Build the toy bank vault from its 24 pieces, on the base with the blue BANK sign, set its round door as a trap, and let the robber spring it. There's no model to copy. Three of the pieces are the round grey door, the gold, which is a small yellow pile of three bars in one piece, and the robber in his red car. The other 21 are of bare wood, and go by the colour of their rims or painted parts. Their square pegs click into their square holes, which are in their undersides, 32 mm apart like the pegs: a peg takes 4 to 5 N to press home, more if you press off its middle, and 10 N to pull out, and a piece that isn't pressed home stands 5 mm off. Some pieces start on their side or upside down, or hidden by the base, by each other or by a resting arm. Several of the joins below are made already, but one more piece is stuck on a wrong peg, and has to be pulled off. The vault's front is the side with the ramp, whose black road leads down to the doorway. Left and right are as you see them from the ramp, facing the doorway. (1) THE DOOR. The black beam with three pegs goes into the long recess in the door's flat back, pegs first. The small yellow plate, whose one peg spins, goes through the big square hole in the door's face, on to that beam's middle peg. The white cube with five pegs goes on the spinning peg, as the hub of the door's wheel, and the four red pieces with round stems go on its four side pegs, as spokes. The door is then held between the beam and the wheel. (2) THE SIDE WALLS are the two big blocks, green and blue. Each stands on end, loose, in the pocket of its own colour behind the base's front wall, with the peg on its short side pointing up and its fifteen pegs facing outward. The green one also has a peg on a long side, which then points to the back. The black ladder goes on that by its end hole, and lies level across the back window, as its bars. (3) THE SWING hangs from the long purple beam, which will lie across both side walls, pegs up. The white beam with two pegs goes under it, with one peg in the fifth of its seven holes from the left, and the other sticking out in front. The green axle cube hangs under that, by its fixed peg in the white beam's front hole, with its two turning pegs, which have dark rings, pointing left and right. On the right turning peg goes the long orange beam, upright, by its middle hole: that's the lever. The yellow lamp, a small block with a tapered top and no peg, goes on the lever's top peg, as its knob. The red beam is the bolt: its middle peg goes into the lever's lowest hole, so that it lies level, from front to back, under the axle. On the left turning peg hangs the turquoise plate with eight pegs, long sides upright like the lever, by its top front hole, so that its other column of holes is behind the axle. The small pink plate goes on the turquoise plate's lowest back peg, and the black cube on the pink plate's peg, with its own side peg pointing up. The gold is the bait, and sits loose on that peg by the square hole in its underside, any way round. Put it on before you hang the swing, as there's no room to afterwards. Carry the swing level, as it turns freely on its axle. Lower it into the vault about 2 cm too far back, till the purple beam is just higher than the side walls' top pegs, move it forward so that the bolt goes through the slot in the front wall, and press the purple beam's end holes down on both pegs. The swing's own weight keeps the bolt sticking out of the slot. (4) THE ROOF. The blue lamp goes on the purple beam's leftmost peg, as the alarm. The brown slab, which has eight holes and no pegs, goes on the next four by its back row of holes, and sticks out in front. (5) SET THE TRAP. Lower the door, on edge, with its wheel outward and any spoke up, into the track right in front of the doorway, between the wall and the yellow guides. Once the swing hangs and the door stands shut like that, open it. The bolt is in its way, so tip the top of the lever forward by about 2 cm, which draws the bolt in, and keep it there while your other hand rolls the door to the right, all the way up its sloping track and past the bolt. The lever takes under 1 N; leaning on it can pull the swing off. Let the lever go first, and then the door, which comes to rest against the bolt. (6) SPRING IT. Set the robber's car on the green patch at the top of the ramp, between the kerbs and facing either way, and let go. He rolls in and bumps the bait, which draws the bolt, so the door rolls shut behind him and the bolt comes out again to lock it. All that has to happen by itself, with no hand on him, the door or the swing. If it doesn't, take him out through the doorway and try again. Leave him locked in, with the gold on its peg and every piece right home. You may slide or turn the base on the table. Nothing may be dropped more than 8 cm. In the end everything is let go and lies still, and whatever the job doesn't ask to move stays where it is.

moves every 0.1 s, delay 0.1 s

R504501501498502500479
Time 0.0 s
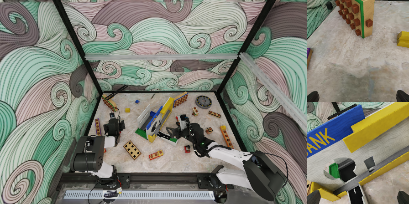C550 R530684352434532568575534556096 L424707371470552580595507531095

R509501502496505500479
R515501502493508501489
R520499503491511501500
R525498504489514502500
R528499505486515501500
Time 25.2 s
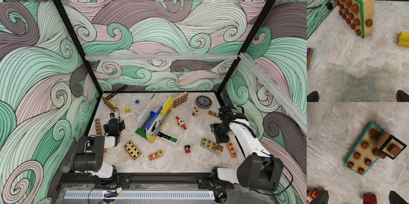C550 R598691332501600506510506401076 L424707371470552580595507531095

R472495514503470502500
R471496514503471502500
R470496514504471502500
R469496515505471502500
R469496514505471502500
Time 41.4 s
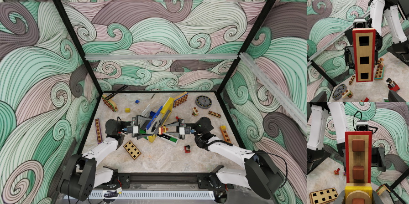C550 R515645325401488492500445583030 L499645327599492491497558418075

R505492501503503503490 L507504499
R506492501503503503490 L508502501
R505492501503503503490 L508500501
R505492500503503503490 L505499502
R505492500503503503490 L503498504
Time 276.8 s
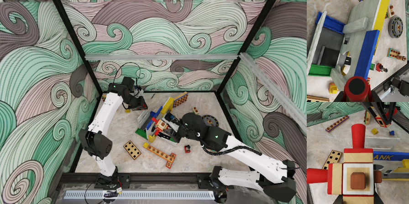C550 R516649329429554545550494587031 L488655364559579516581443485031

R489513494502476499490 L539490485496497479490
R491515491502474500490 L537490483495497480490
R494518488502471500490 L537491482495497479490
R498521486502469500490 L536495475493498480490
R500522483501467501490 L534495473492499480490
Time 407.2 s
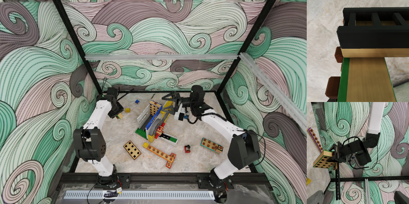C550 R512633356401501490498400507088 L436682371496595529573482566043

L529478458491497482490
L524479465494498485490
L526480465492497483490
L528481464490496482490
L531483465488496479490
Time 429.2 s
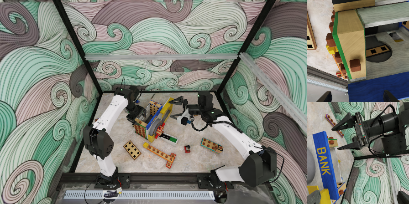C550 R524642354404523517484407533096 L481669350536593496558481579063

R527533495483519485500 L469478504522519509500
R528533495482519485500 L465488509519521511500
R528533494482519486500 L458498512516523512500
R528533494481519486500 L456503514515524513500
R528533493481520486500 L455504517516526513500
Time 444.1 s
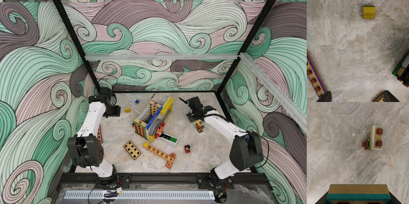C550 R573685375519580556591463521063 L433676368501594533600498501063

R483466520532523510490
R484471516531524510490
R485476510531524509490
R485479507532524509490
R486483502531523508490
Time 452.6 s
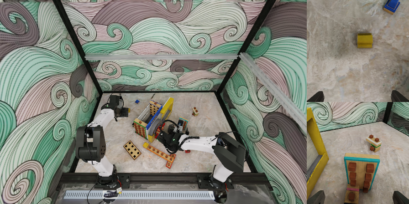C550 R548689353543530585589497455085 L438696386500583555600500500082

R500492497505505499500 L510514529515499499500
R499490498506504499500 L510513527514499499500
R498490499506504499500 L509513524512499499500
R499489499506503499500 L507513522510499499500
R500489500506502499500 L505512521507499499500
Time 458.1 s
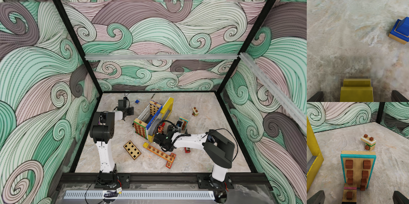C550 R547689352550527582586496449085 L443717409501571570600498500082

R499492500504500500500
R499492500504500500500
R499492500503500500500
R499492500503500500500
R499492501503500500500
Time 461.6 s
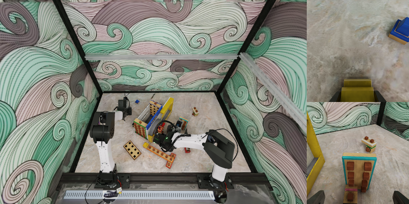C550 R547688352550525583586496450085 L443717410501571571600498500039

R500497500
R500498500
R500498500
R500498500
hold
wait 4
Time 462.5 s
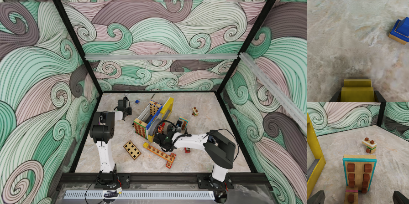C550 R547687352549525583586497450085 L443717410501571571600498500039

hold
R500496504497501500500 L500492500
R501491508494502500500 L500483500
R501483514490502500500 L502470500
R501477517486502500500 L504457499
R504471520482500500500 L515444496503502500490
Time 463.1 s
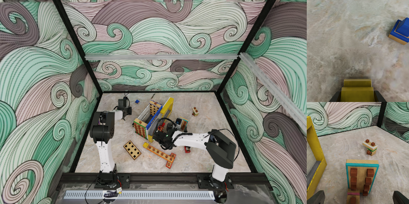C550 R546682355550528582586496449085 L443715410501573569600498500039

R505468520478498499500 L525434494505503500490
R509463520475495499500 L538432488506504500490
R511459519474492499500 L545435483505504500490
R516460516473489499500 L544438477504503500490
R520462513473487499500 L540440474504502500490
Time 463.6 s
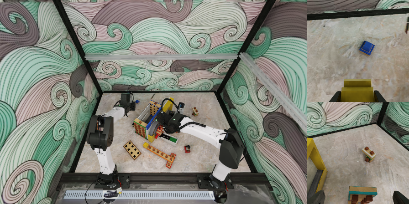C550 R549666364549543576586488451085 L456695408507568573600498492039

R521474508474486499500 L532446474504501500490
R521485505476486500500 L526451474504500499490
R519492503477486501500 L521456475504500499490
R509498502483489502500 L511468481503498500490
R510500502485489504500 L512466480504499499490
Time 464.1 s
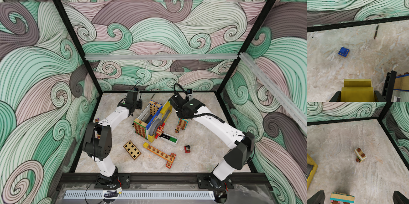C550 R561654369543561567590476464085 L471680399512565575599498486039

R515503503485489505500 L514463478504499499490
R520502504484488506500 L519457473505500498490
R515499504488491506500 L513462479505500498490
R511503503489490507500 L512462478506500498490
R512509503488490509500 L512464476505499498490
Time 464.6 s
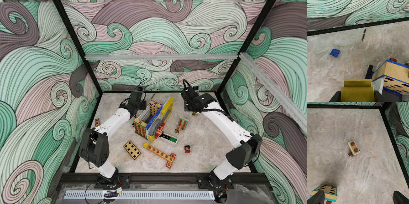C550 R570655370537572558593472475085 L479671393516562577598497481039

R519513504486490510500 L517462470505500498490
R514511503490492509500 L512467475504500498490
R510515501490491509500 L510467475505500498490
R508519500490491510500 L510467474504500498490
R514523501490492512500 L516466468504501498490
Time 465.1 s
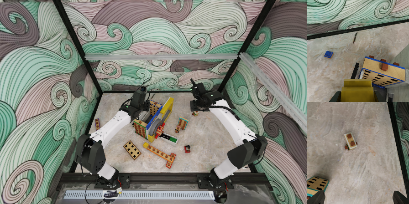C550 R580659371530582549595474485085 L486663385520559578597497477039

R510516503493494511500 L512470474504500497490
R506514504495493511500 L512472474504500497490
R504512505497492512500 L514476473503500497490
R509516504496493513500 L522476468503502497490
R512515503496494514500 L528480468502504497490
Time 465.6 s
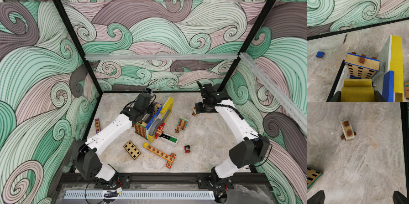C550 R588667369522589540598480491085 L496657375526557578596495471039

R509512504498494514500 L528484472502503497490
R506511504499493514500 L528489476501502497490
R505510503500493514500 L529500482499502499490
R504508504501493513500 L530509488498501500490
R503506504502494513500 L531519493497501501490
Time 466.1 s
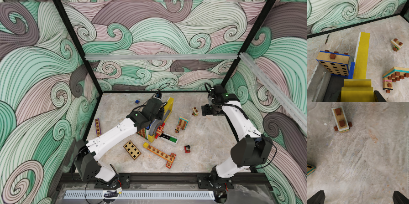C550 R597673367512594533599489494085 L511655365536556574592493461039

R498502506503494511500 L519514495
R494499507504495509500 L519512497499500500490
R491497508504496507500 L521510499500499499490
R492497508504497507500 L528517499500500500490
R492497507504498506500 L522512500
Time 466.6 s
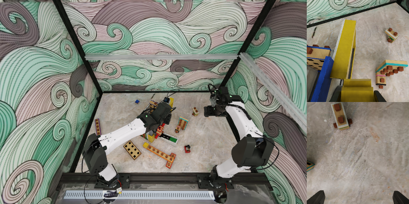C550 R599675366506594532600494497085 L521665362537562569590494458039

R493497507504498506500 L520514499500500500490
R493497507503498506500 L521512500500500499490
R493496507503499506500 L525515499500500499490
R493497507503499506500 L528522496500501500490
R493497507503499506500 L527525494499501500490
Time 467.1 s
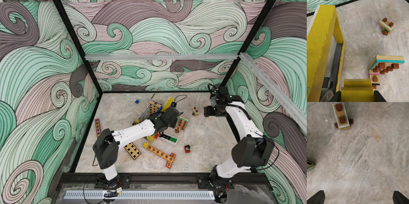C550 R599675366506594532600495498085 L531676361537567565589495454039

R493497507503499506500 L522518496
R493497507503499506500 L521518497500499499490
R493497507503499506500 L522519496500500499490
R493497507503499506500 L522520496500500500490
R493497507503499506500 L520521495
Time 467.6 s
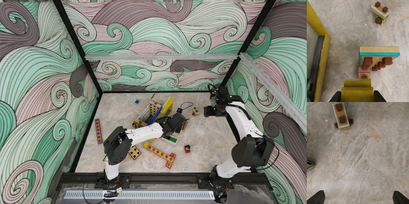C550 R599675366505594532600495498085 L540689358537570560587496451039

R494497507503499505500 L513511497
R496497506503499503500 L510508499502499499490
R498497505502500502500 L508506501
R500498504 L507505501
R500498503 L504508502
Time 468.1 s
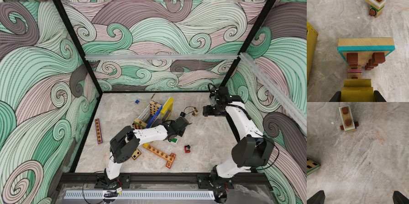C550 R597675367501594534600499499085 L545696356538571559586496449039

R501498503 L502507504501498500490
R501498503 L500504505
R501498503 L498505506
R501498503 L498505506
R501498503 L498503506
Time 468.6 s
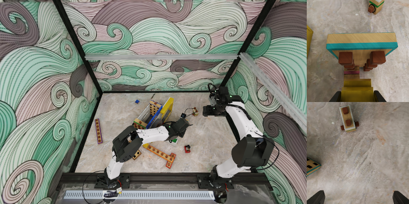C550 R597675367501594534600499499085 L547700356538572558586496449039

R501498503 L498505505
R500498503 L497507506
R500499502 L496507506
L495506505
L495504504
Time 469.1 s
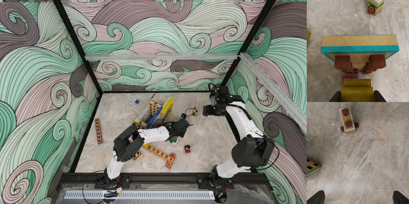C550 R597675368501594535600500499085 L548701357539571559586496449039

L495503503
L494504503
L494504503
L494504503
L494504502
L494504502
L494504502
L495504502
L495504501
L495504501
L495504501
L495504501
L495504501
L495504501
L495504501
L496502501
L498501501
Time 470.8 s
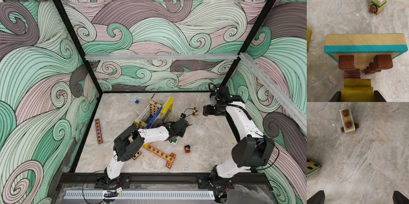C550 R597674368501594535600500499085 L547702358538571559586496449039

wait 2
L498501502
L498503504
L497505505
L497507506501499501490
L498508505
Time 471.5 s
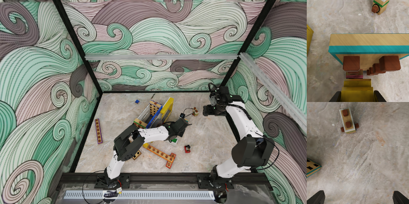C550 R597675368501594535600500499085 L546703359537571560587496450039

L499507505
L499504504
L499501503
hold
hold
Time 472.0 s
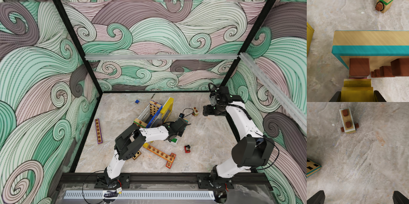C550 R597675368501594535600500499085 L545705360537571560587496451039

hold
hold
L501502498
L502503497
L502503497
L502502497
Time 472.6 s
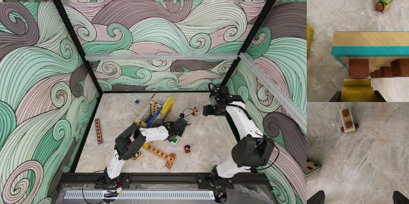C550 R597675368501594535600500499085 L545705361537571560587497450039

L501501498
L501500498
L501501498
L502501498
L502500498
L502500498
L502500498
L502500498
L502500498
hold
L502501498
L503502498
L503501498
L503500498
L503499498
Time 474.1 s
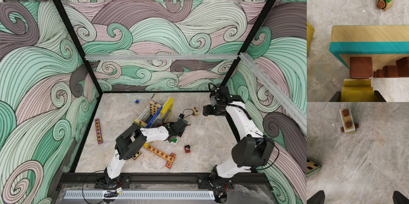C550 R597675368501594535600500499085 L545706361536571560587498451039

L503498498
L503498498
L502499498
L503499498
L503499498
L502499498
L502499498
L502498498
L502499498
L502499498
L502499498
L502499498
L502499498
L502499498
L502499499
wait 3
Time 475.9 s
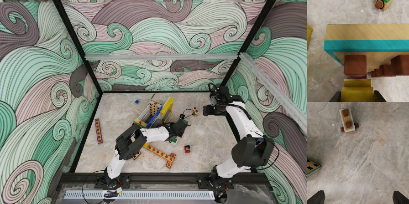C550 R597675368501594535600500499085 L546706360536571560587497451039

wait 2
L498491500
L497483500501500498490
L493471501503499497490
L490460501504499496490
L486447500505498495490
L483439499505498494490
L477434497506498494490
L472434495506498495490
L466433492506497495490
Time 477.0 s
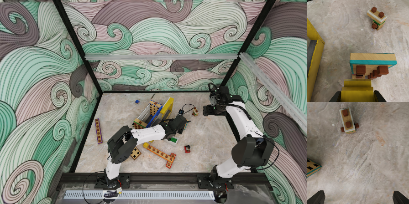C550 R597675368501594535600500499085 L542686359542563565587493451039

L463431490507497495490
L455434492507496495490
L449438494507495496490
L446453502506493497490
L446467508505492499490
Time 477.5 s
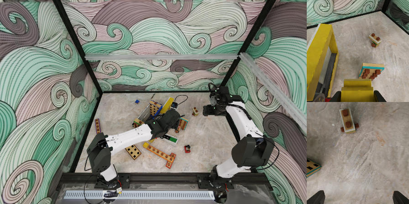C550 R597675368501594535600500499085 L529660357545552573588487455039

L448478511504492501490
L462488507502495502490
L463492510502494502490
L461494513503493502490
L453495518503492502490
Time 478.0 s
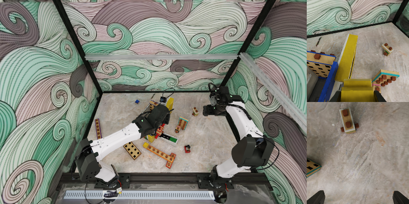C550 R597675368501594535600500499085 L517656361538549578592488463039

L463493514504494501490
L466492515504494501490
L467495517504494500490
L461499521504492501490
L468498516504494500490
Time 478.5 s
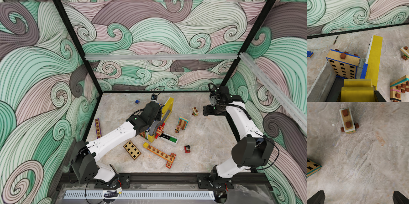C550 R597675368501594535600500499085 L501659370525550583597491476039

L471497514504495500490
L470497516504495500490
L463501520504493500490
L470499515504495500490
L473502513503496500490
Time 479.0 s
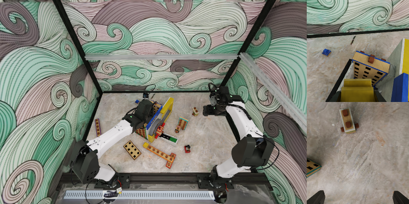C550 R597675368501594535600500499085 L488664377514550585599493488039

L472504514503496500490
L465508518502494501490
L473506514502496501490
L475508514501497501490
L474512514501496501490
